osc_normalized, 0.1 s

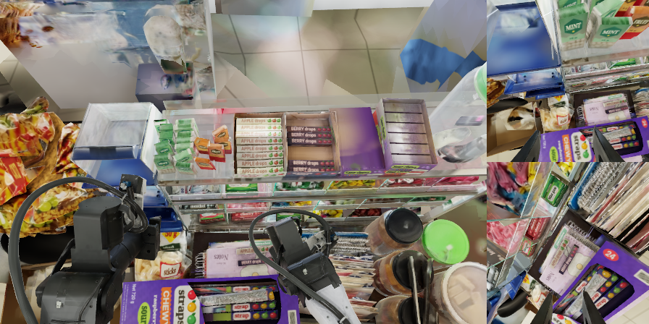R 277 -115 275, 30 1 -95, -82 -50 -27, 27. L 322 180 472, 61 -9 -79, -14 -99 0, 49. Camera 140 -11 1132, 41 -1 -91, -3 -100 -1

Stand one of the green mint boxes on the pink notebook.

[-0.004, -0.092, 0.112, -0.067, -0.022, 0.137, 0.42, 0.080, -0.092, 0.016, -0.008, -0.055, -0.030, -0.04]
